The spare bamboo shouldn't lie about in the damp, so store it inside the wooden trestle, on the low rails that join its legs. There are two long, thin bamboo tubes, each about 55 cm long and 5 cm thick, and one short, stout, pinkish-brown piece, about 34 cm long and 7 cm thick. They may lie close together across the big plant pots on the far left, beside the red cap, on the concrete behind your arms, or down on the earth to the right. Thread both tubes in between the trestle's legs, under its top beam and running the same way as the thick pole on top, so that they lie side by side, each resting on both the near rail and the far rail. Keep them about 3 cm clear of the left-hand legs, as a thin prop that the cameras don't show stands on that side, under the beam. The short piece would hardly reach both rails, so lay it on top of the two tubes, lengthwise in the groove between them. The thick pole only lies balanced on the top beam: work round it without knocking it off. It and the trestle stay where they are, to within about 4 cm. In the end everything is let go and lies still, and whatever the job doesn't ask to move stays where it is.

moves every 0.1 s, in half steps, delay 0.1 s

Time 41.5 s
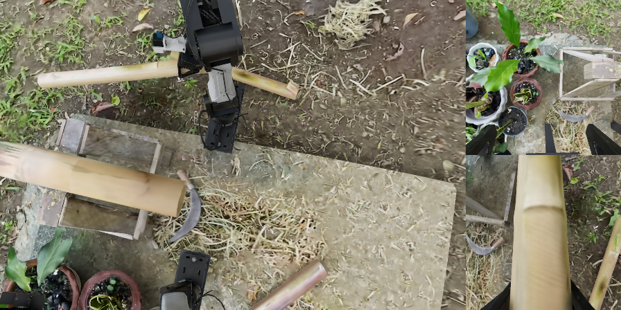C581 R459748347452584473503532595049 L398672192454588510520499598095

R434368447478504522490
R436366445480504523490
R440364445482504523490
R442364444482504525490
R444366442484502525490
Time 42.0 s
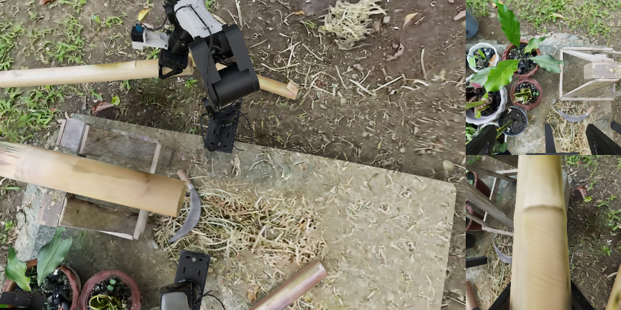C581 R449725336446578467500539592049 L398672192454588510520499598095

R446366442486500525490
R450372444490496525490
R454376448492496525490
R457384453494494526490
R459390453494494526490
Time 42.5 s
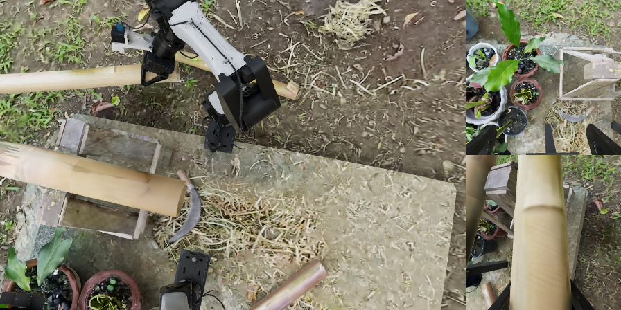C581 R444705323442572461496545589049 L398672192454588510520499598095

R461392451494494526490
R464390449494492526490
R464380443494490526490
R464374439494488528490
R465366433496484532490
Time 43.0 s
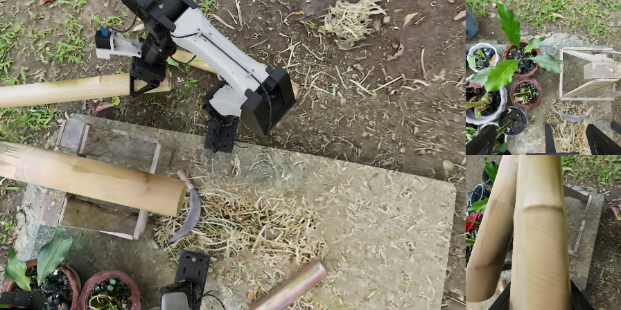C581 R441689310443568454490550586049 L398672192454588510520499598095

R465362431497482536490
R467358427499476540490
R470358424501472544490
R477364426499470544490
R479370428497472544490
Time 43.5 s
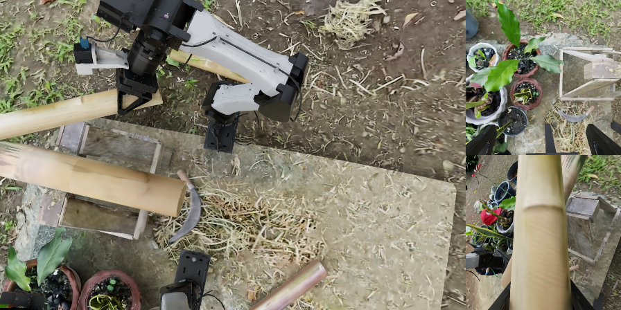C581 R442670294446561442473552581049 L398672192454588510520499598095

R473400458499482540490
R465428483501492534490
R458446503504500532490
R455450509505502534490
R455450511507500537490
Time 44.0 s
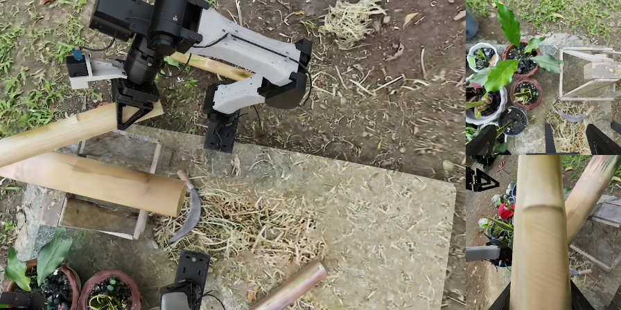C581 R444662285451557434464556575049 L398672192454588510520499598095

R457450509509498539490
R457450509509498539490
R459456509509498537490
R465466507508498531490
R471476506506498525490
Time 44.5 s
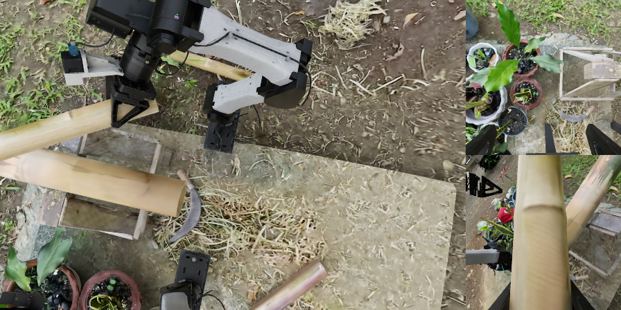C581 R442658286447554435460552576049 L398672192454588510520499598095

R478482504505500516490
R482486505503500512490
R488490503501500508490
R494496502
hold
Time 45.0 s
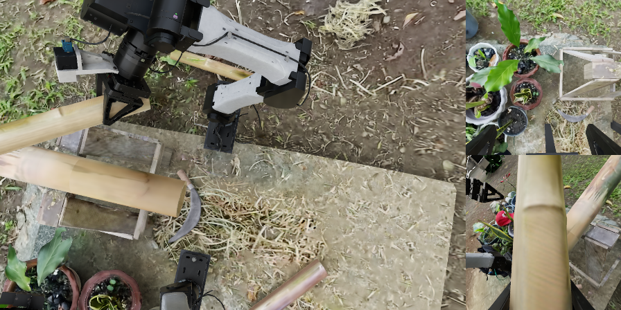C581 R439656286443551435455547576049 L398672192454588510520499598095

hold
hold
hold
hold
hold
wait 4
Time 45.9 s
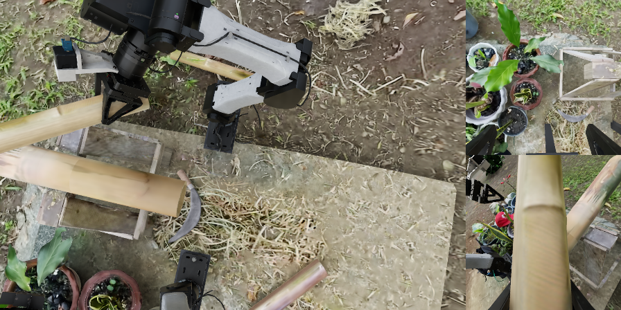C581 R438655286442551436455546577049 L398672192454588510520499598095

hold
R499478484494500498490
R497452466490502499490
R502424442486494503490
R505402430487490511490
R509392426487488515490
R510392424487488515490
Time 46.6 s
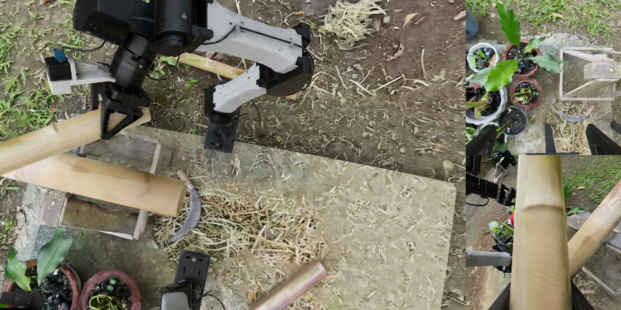C581 R442645275450546427448552568049 L398672192454588510520499598095

R518398425487488515490
R520404425487488515490
R523420436489492513490
R520430445491496513490
R505448464495504512490
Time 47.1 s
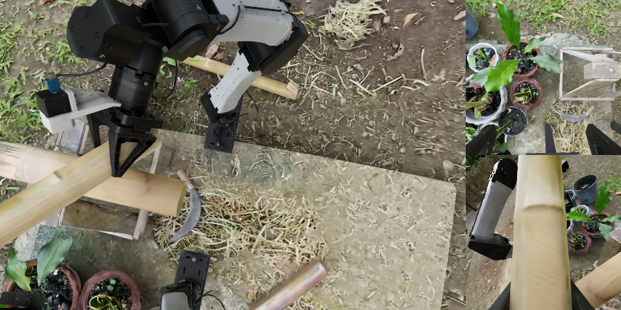C581 R454628257467537413431554549049 L398672192454588510520499598095

R508456469497506510490
R514464467499506508490
R533474462502502506490
R543480463502500504490
R513486481502510506490
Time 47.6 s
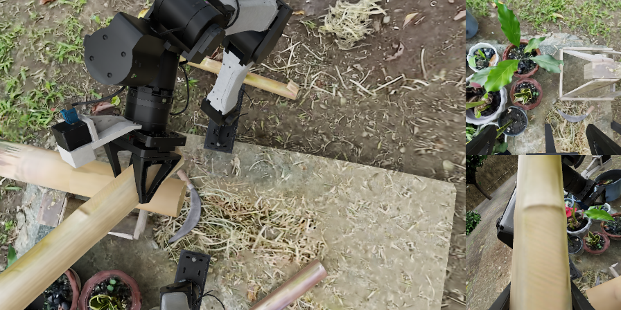C581 R466623247480536409424554537049 L398672192454588510520499598095

R509490487504514504490
R515494485504514504490
R519494483504512504490
R533498484504506504490
R533498490504508504490
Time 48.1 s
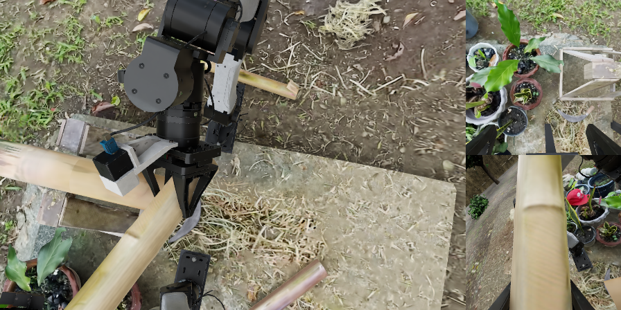C581 R480624243493541409422554530049 L398672192454588510520499598095

R533496490502510504490
R537498493502510502490
R536500495502510502490
R536502495504512500490
R536504495504512500490
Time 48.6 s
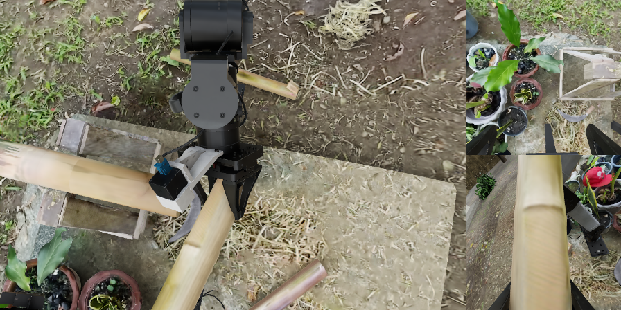C581 R498628242508547412419555522049 L398672192454588510520499598095

R536506495504514500490
R536510495504514502490
R509502491500520504490
R507504490500522504490
R511510491502522504490
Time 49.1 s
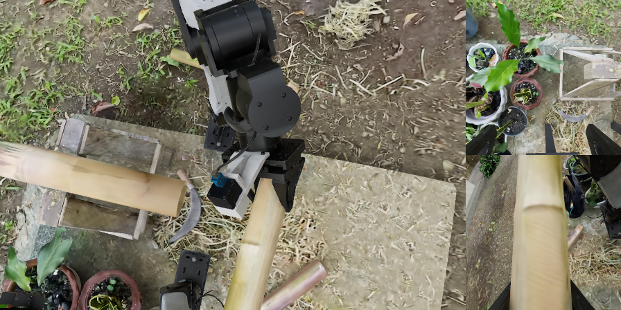C581 R515632244521554419419557517049 L398672192454588510520499598095

R523514492502520504490
R534524495506518504490
R533534494510520505490
R523538492510524507490
R517546493511528509490
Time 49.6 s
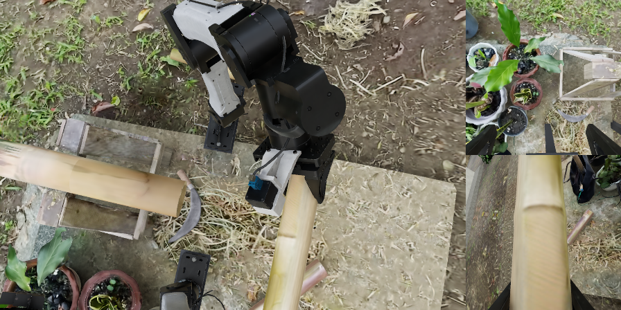C581 R529637248530560426421560516049 L398672192454588510520499598095

R516552495511530509490
R514554495511528511490
R514558497513528511490
R514560499513528511490
R518562503515528511490
